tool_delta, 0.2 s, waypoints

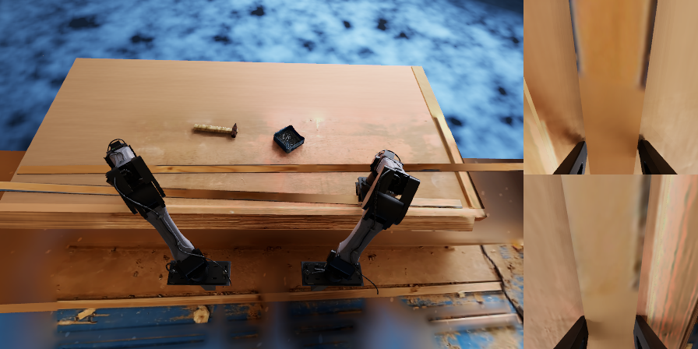R 424 989 468, -2 100 -3, -4 -3 -100, 39. L -445 989 496, -3 100 -3, 3 3 100, 47. Camera 1003, 2 86 50, 100 -3 0

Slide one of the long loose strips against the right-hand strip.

R522493489503502496461 L501490495515510498499
